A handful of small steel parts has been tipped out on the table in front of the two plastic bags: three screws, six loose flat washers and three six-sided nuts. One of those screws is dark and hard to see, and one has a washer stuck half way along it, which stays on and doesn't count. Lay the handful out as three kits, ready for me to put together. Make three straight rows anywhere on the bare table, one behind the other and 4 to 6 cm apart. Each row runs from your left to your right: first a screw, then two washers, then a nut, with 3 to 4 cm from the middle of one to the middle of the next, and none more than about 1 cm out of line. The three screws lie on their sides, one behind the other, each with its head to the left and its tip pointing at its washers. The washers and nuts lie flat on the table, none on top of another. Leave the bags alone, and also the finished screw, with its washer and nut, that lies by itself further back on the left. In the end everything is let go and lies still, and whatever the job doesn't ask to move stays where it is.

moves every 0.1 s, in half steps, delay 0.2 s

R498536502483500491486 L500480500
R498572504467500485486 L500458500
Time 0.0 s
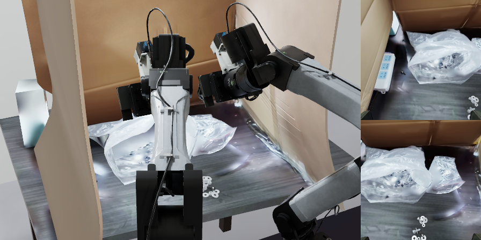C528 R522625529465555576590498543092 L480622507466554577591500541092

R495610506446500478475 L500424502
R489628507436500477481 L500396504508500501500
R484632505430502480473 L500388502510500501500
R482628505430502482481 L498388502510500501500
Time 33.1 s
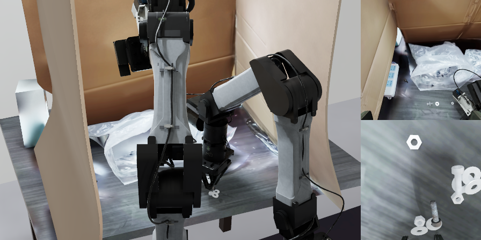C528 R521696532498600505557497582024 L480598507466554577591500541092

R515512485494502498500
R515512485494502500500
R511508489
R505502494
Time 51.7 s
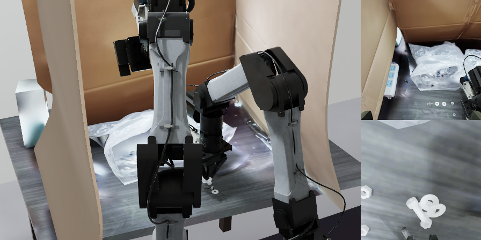C528 R520697542499600502579500562016 L480598507466554577591500541092

R508504505
R508502505
R508502505
R508502505
R504500504
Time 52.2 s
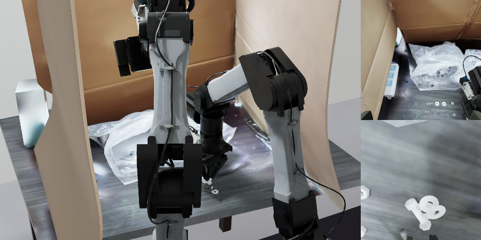C528 R520698542499600502578500562016 L480598507466554577591500541092

hold
hold
hold
R500510500498500498500
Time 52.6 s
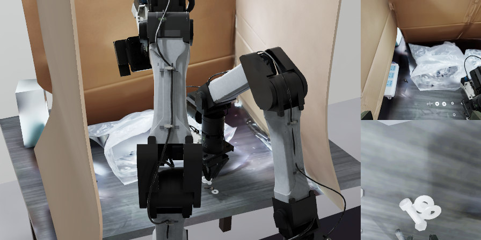C528 R521698543499600502579500562016 L480598507466554577591500541092

R500520500
R500522500496500498500
R500518498
R502510498
R500504498
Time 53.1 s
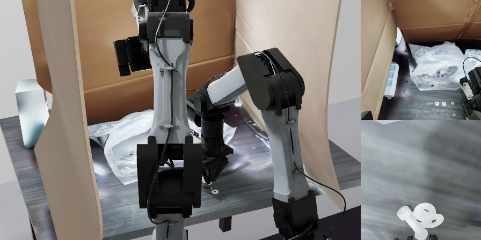C528 R521701543500600500578500562016 L480598507466554577591500541092

hold
hold
hold
hold
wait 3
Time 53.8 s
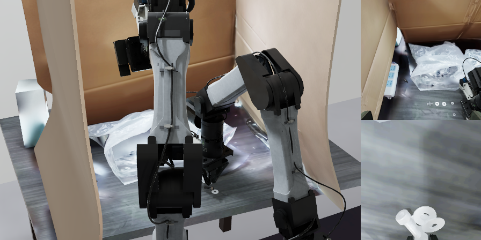C528 R521702543500600500578500562016 L480598507466554577591500541092

hold
R500500500498500498490
R500500500498500498490
hold
hold
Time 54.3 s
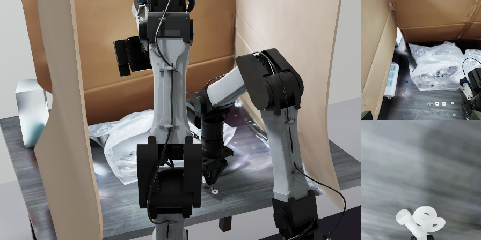C528 R521702542500600499578500562010 L480598507466554577591500541092

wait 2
R498498502
R496482506506500504490
R495466508510500505490
R495460506513500507490
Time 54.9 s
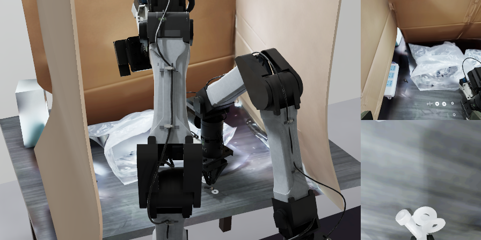C528 R521702543501600499578500562010 L480598507466554577591500541092

R495452508515500509490
R496458504513500507490
R498470500508500505490
R502480498
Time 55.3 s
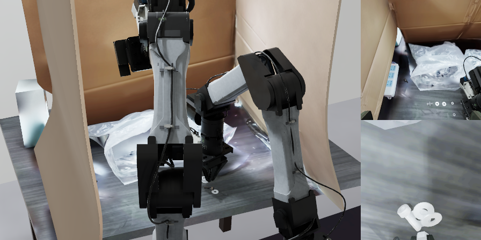C528 R521699544499600502578500562010 L480598507466554577591500541092

R502482498
R502482498
R502482496
R502484498
R500492498
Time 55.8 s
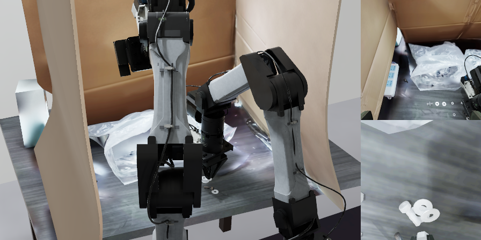C528 R521697544498600504578500562010 L480598507466554577591500541092

hold
hold
hold
hold
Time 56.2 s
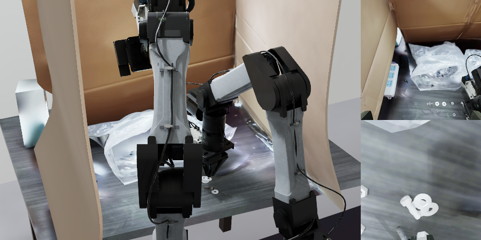C528 R521696544497600505578499562010 L480598507466554577591500541092

hold
R491492469498520500491
R485486437494538500491
R478486399492564499491
R474492378490580497491
R476504402490582497491
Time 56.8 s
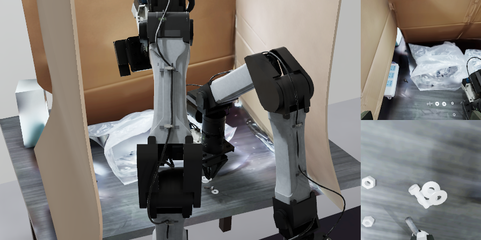C528 R520695538497600504584500554010 L480598507466554577591500541092

R479510439492580495491
R483524467494558496491
R482536473496536496490
R490542477496520496491
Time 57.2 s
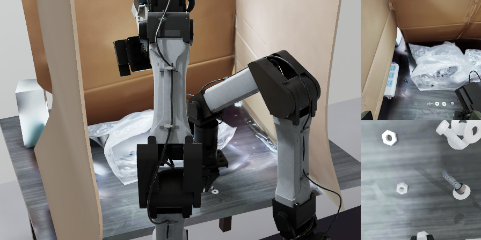C528 R515694523499600501597501523010 L480598507466554577591500541092

R493540485496512494491
R499534488496508494491
R499528490496504496491
R499522492496502496491
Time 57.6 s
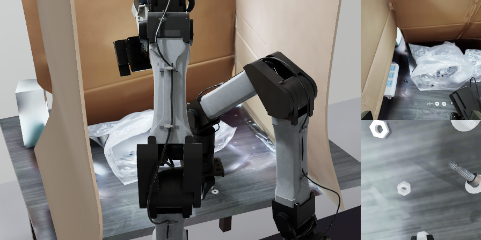C528 R514698521499600501599501513010 L480598507466554577591500541092

R499518492496502496491
R498518494496502496491
R498518494496502496491
R499516492496500496491
R500512494
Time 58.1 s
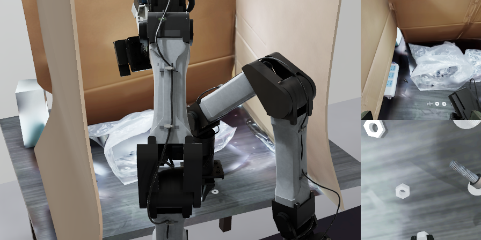C528 R514699521499600501599501511010 L480598507466554577591500541092

R498506496
R500504498
hold
hold
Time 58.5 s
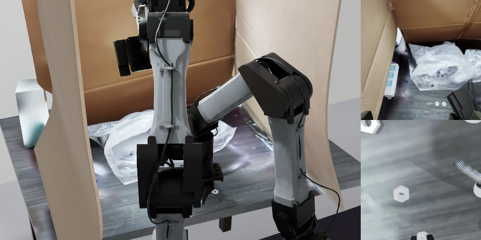C528 R514701520500600500599500511010 L480598507466554577591500541092

hold
R500498500500500500514
R498498500500500500507
R498492502502500502500
R496488504
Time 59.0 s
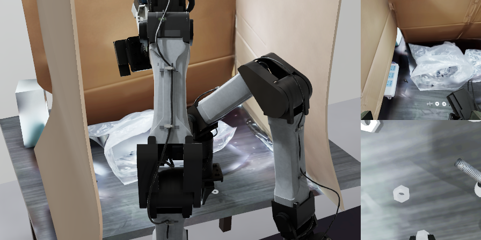C528 R514701520500600500599500511016 L480598507466554577591500541092

R494466504507500507500
R493444507511500513500
R490442545511520511500
R492452579506538505500
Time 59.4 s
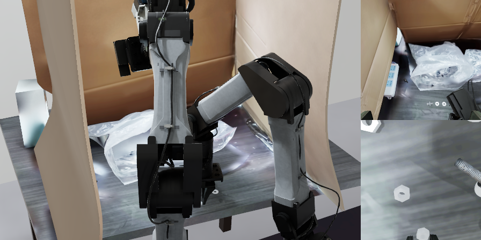C528 R513700520499600501599501511017 L480598507466554577591500541092

R492470623500562502517
R498482649498578500517
R505492612498576502508
R512494569498568502500
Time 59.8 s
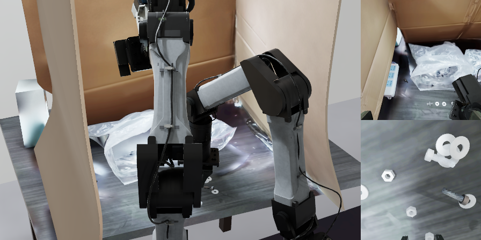C528 R512694532498600503600502492029 L480598507466554577591500541092

R517500535500544502500
R519508531502528502500
R518512523500514500500
R514516519500508500500
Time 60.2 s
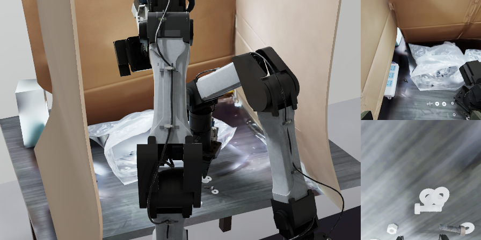C528 R513696543499600502593501463033 L480598507466554577591500541092

R509512511
R509504509
R511500507
R511500507
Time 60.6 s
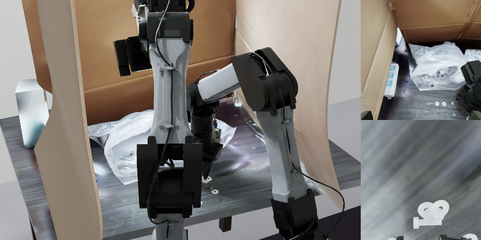C528 R514698544499600502592502460033 L480598507466554577591500541092

R511500507
R511500507
R506500505
R504500502
hold
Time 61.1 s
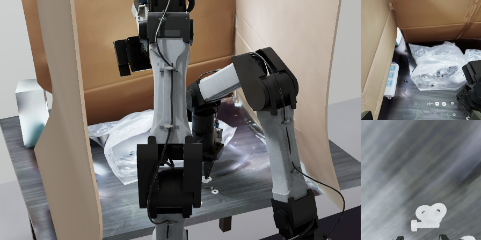C528 R515698545499600502591502459033 L480598507466554577591500541092

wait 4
R502510500498502500500
R504518498496504498500
R504522498496504496500
R502520496496502496500
R500512498
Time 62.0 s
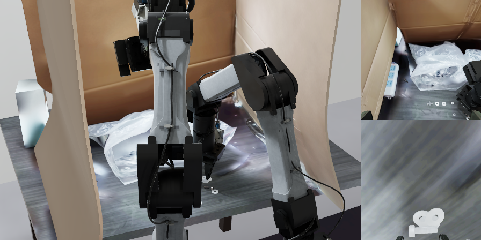C528 R516699545500600501591501457033 L480598507466554577591500541092

R498506500
hold
hold
R498500500500500500486
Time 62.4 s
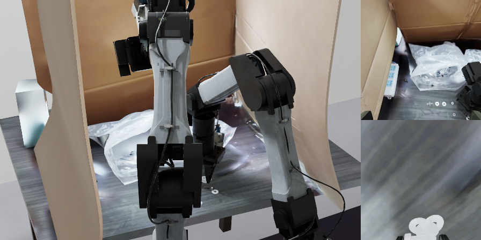C528 R516701545501600499590499457033 L480598507466554577591500541092

R498500500500500500486
R498500500500500500493
R498500500500500500494
R498500500500500500494
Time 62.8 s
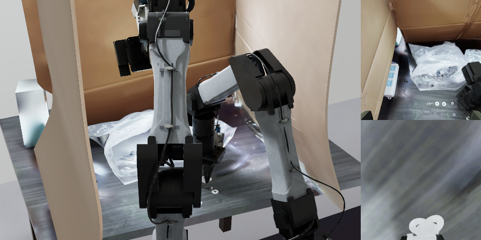C528 R516701545501600499590499457026 L480598507466554577591500541092

R498500500500500500504
hold
R496484502504500504500
R495468506508500505500
R495456506511500507500
R495444506513500509500
R465446489511478507500
R435456469506456504500
R401468442502428500500
R378470430502410500500
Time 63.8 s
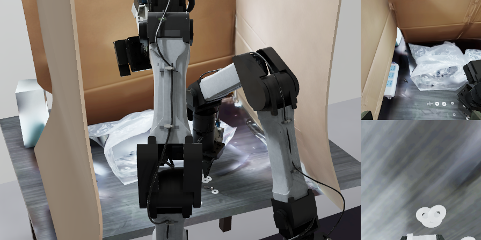C528 R515698546498600503590503457026 L480598507466554577591500541092

R377480418500400500500
R386490407498398498500
R417494422498408496500
R441496443500420498500
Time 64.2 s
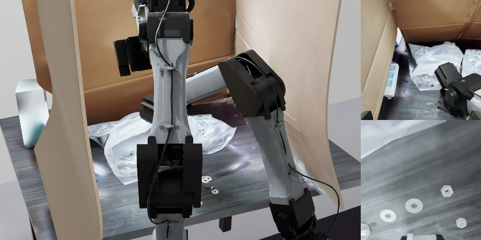C528 R495695532499600501600501502026 L480598507466554577591500541092

R465506465500448500500
R476516476500468502500
R485520483500482502500
R491520487502488500500
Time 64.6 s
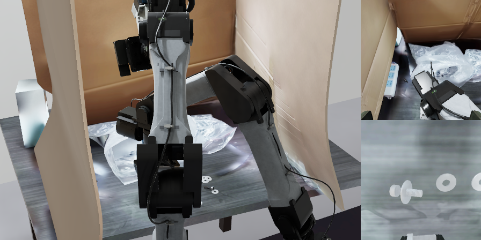C528 R486697522501600499593499536026 L480598507466554577591500541092

R501518486500490498500
R501514488500492498500
R501508492500492498500
R501504492500494498500
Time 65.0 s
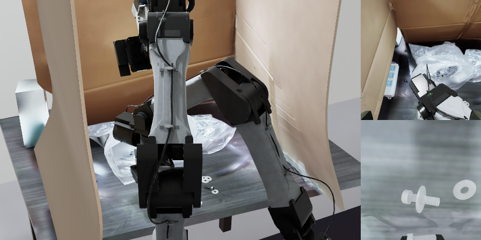C528 R485700521500600499592500540026 L480598507466554577591500541092

R499504492500494498500
R499502492500492500500
R499500492500492500500
R500500494500494500500
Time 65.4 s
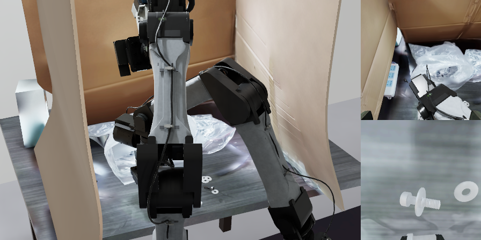C528 R485701521501600499592500540026 L480598507466554577591500541092

R500498496
hold
hold
hold
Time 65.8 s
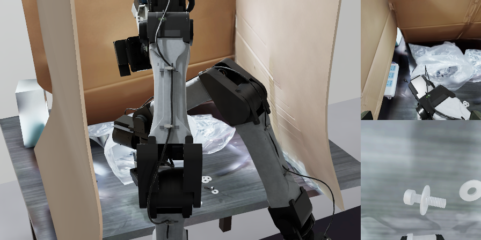C528 R485701520501600499591500542026 L480598507466554577591500541092

R500496500
R498496500
R498496500
R498496502
R498496502
R498496502500500502514
R498494502
R498492502
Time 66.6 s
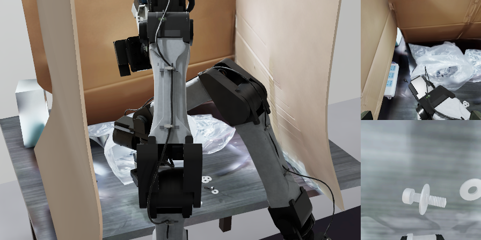C528 R485701520501600499591499542028 L480598507466554577591500541092

R498490502
R494470504504500506500
R493452507507500509500
R492442505509500511500
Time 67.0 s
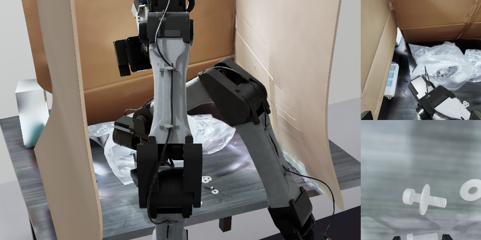C528 R485701520501600499591500542039 L480598507466554577591500541092

R496446502507500509500
R526474528504478504500
R555500556504454496500
R597510582501426490487
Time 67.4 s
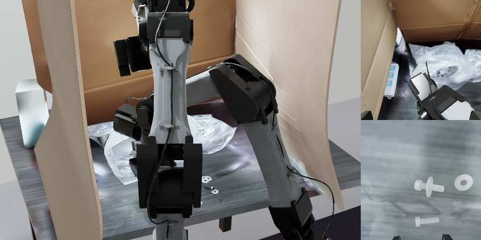C528 R483694521494600503590504544039 L480598507466554577591500541092

R623506602503406490487
R637500603503390490493
R640492597501380492500
R612494573502388494500
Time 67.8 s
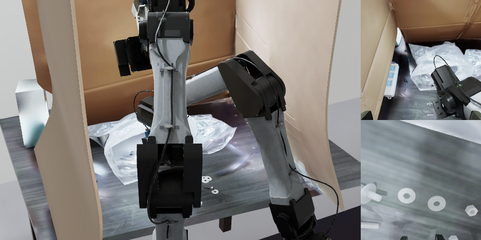C528 R498695534498600502572501569026 L480598507466554577591500541092

R587500553500398494500
R559510529500428496500
R541520517500456496500
R531526508498478496500
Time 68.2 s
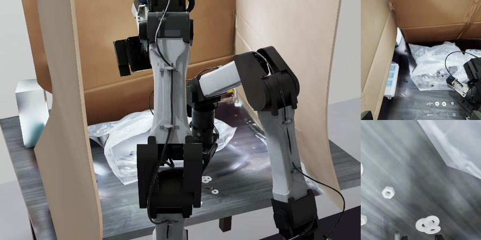C528 R515695547499600502531499595026 L480598507466554577591500541092

R523526506498490496500
R516520503498496496500
R516518501
R516516501496502496500
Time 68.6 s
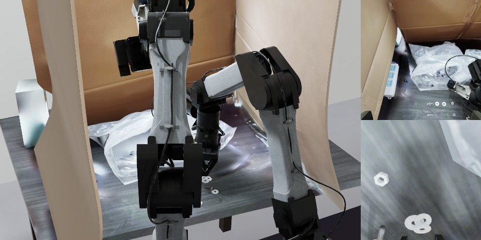C528 R518697548498600502518498598026 L480598507466554577591500541092

R516516501496502496500
R516516501496502496500
R516516501496502496500
R514514501
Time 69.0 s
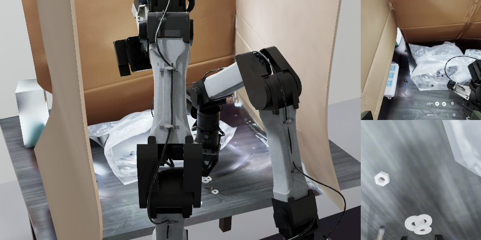C528 R518697548499600502516498599026 L480598507466554577591500541092

R508512499
R504506500
hold
hold
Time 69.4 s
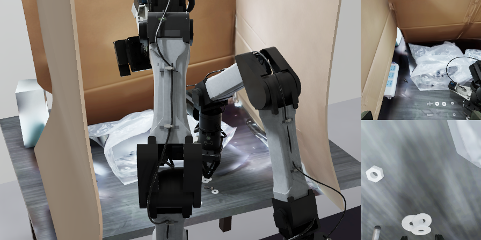C528 R520699548500600501517499599026 L480598507466554577591500541092

hold
R500506500
R500512502498502498500
R502516500
R500514500498500498500
R500504502
hold
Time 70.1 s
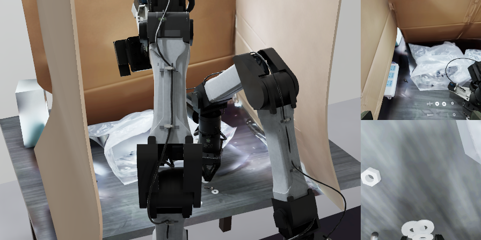C528 R520701548501600499517501599026 L480598507466554577591500541092

hold
hold
R498500500500500500485
R498500500500500500485
R500500502500500500493
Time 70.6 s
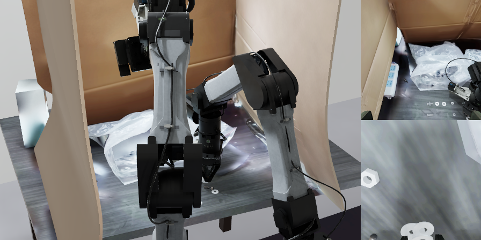C528 R520702548501600499517501599022 L480598507466554577591500541092

R500500502500500500494
R498500502500500500494
R498500500500500500494
R498500502500502500504
hold
R496482504504500504500
R495466508508500505500
R495454508511500507500
R495440508513500507500
R469442490511490507500
R444452472506480505500
R413464447504466504500
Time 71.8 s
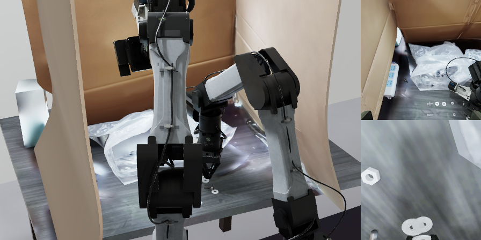C528 R520699548500600501517499599017 L480598507466554577591500541092

R390466429502456502500
R389468415500454502500
R393472412500454502500
R420484426500460502500
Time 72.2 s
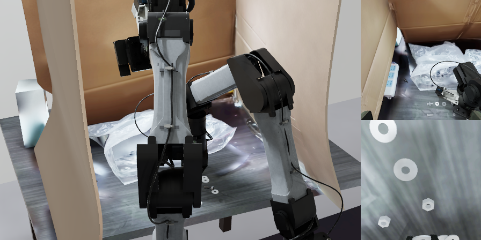C528 R508697539501600500499500600017 L480598507466554577591500541092

R441492445500466500500
R463508463498478500500
R472518472500488502500
R478518482500494502500
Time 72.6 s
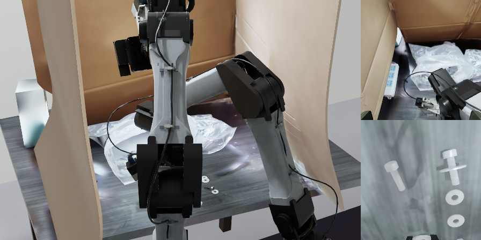C528 R496696528502600499478501598017 L480598507466554577591500541092

R487518483
R495518482
R499514482
R497508484
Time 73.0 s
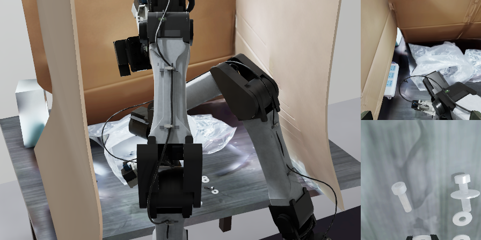C528 R493699526502600500475501597017 L480598507466554577591500541092

R497502484
R497502484
R497500484
R497500484
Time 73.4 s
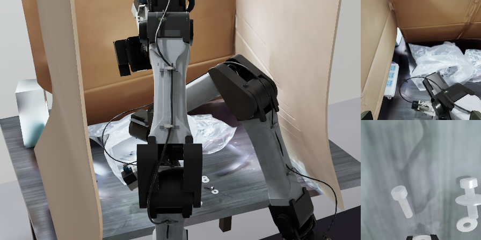C528 R493701526502600499475501597017 L480598507466554577591500541092

R495498488
R496496494
R498496498
R498496498
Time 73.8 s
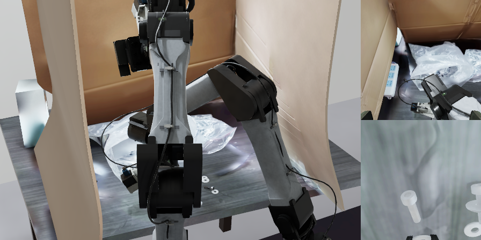C528 R493702524503600499474502597017 L480598507466554577591500541092

R498494498
R498494500
R498494500
R498494500
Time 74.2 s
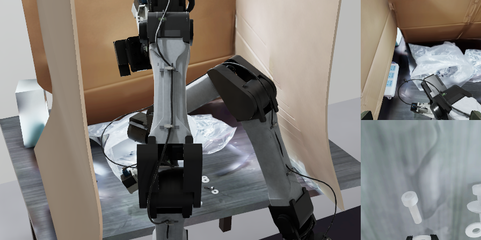C528 R493702524503600499475502597017 L480598507466554577591500541092

R498494500
R498494500
R498496500
R498496500
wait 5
R500498500500500500514
R500496500502500502508
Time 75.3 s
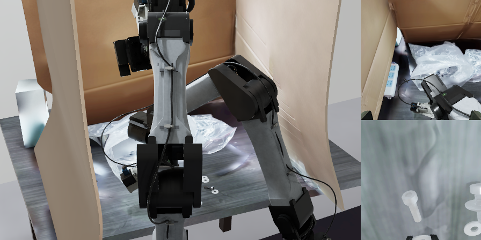C528 R493701524502600499475502597017 L480598507466554577591500541092

R498492502
R496488502
R494470504504500506500
R492450505507500509500
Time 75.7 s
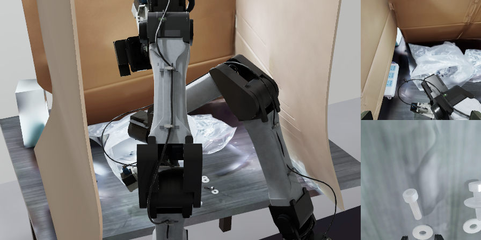C528 R493700524501600499475501597025 L480598507466554577591500541092

R510456529507488507500
R532476552504478502500
R562498577502464496500
R580502598501456492500
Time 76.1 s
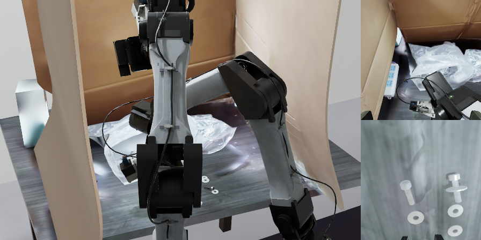C528 R492694526496600503472496596025 L480598507466554577591500541092

R590502599499446492500
R590502597499440492500
R574512574497442492500
R556518552495448492500
